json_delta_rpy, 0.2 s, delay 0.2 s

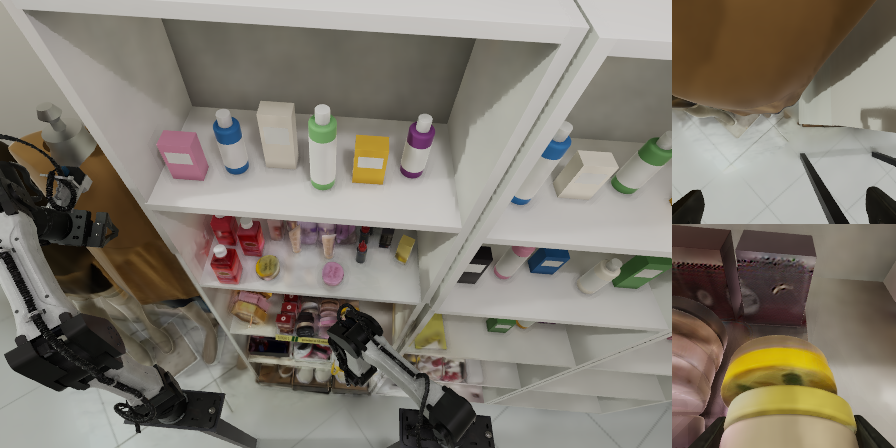R 356 -96 44, 90 -4 -43, 0 -100 8, 70. L 278 477 662, 47 -2 -88, -1 -100 2, 94. Camera -110 -46 1315, 57 2 -82, 7 -100 2

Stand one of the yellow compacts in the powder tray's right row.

{"right": {"position": {"x": 2.2, "y": 5.7, "z": 4.7}, "rotation": {"roll": 0.4, "pitch": -0.4, "yaw": 0.1}, "grip": 0.88}}
